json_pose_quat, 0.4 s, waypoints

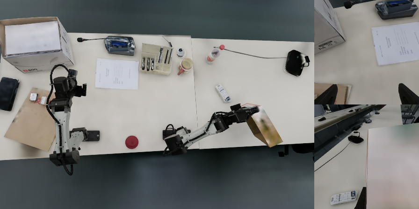R 140 -644 338, 34 -89 -30, -94 -35 -3, 5. L 296 312 225, 63 -10 -77, -17 -99 0, 94. Camera 9 8 1331, 15 -14 -98, -1 -99 14
{"right": {"position": [0.140, -0.644, 0.338], "rotation": [0.327, 0.657, -0.467, 0.493], "gripper": 0.005}, "left": {"position": [0.296, 0.312, 0.225], "rotation": [0.026, 0.938, -0.080, 0.335], "gripper": 0.094}}

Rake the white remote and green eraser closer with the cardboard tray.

{"right": {"position": [0.170, -0.705, 0.348], "rotation": [0.366, 0.592, -0.465, 0.546], "gripper": 0.000}, "left": {"rotation": [0.025, 0.939, -0.083, 0.333]}}
